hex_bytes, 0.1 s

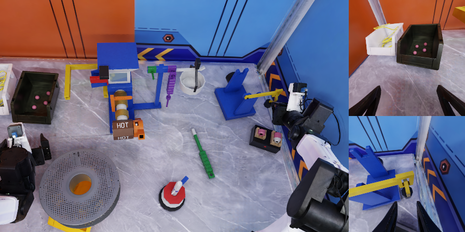R 467 711 497, -3 52 86, 100 4 1, 32. L -355 779 341, -34 38 86, 94 13 32, 94. Camera 847, 12 85 51, 99 -14 0

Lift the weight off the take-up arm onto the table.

7F17FD84480180B7FEA8B800800800800800800000
